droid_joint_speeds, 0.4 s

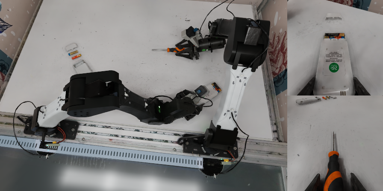R joints -2 140 95 -56 -67 -102, 417 -166 12, -5 92 -39, 100 5 -1, 44. L joints -79 135 77 29 -26 -13, 179 -255 13, 57 -69 -44, -78 -63 -1, 55. Camera -114 -67 719, 38 4 -93, 11 -99 0

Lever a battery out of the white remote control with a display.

[0.00, 0.00, 0.00, 0.00, 0.00, 0.00, 0.53, 0.00, 0.00, 0.00, 0.00, 0.00, 0.00, 0.53]
